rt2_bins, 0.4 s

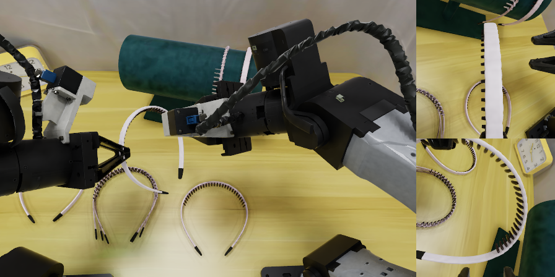R 216 -10 211, 29 77 -57, 82 10 56, 25. L 164 90 216, 47 -62 -63, -32 -78 54, 8. Camera -58 -21 592, 54 -4 -84, -4 -100 2

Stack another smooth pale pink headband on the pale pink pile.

0 138 146 124 130 128 128 184 128 128 128 128 128 128 248
